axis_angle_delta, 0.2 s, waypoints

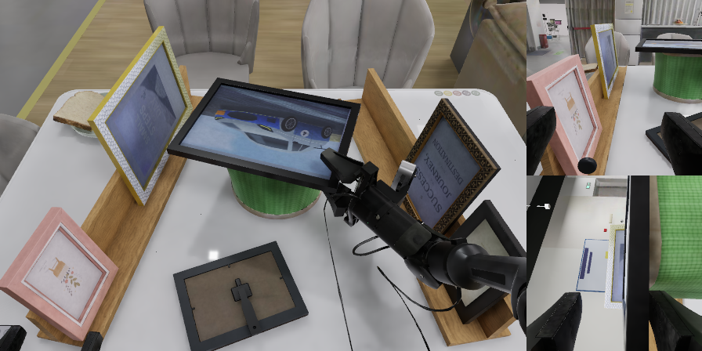R 462 -101 203, 77 64 7, 8 2 -100, 52. L 183 282 186, 100 -5 -6, -6 -100 -6, 83. Camera 3 6 706, 67 1 -75, 0 -100 -1

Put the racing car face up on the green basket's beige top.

right position: 0.9 -0.7 -1.3; rotation: -0.17 0.77 0.61 5.1; gripper: 5.2
